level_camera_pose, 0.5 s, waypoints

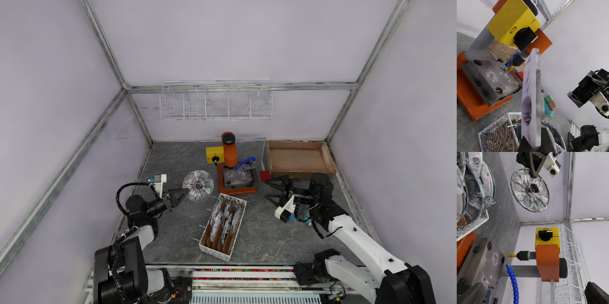R 143 642 367, -95 13 29, -9 -98 15, 86. L -186 674 382, 85 -1 53, 37 -71 -60, 6. Camera 882, -1 75 66, 100 2 0
R536660342405513529491402515086 L453669346585499553537429440006

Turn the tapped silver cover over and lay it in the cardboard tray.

R531654339401500517500400500087 L472661339587500549547528416000
